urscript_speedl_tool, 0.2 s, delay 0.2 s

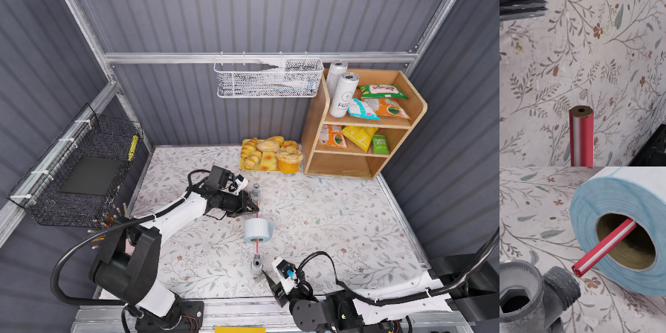R 60 680 165, -61 31 73, 77 -2 64, 49. L 14 662 351, 81 58 5, 58 -81 -6, 7. Camera 791, -1 77 64, 100 1 0

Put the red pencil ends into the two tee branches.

speedl(in_tool([0.000, 0.000, 0.000, 0.00, 0.00, 0.00]), a=5) # right
rq_move(116) # right
speedl(in_tool([0.002, 0.002, -0.002, 0.00, 0.00, 0.00]), a=5) # left
rq_move(255) # left
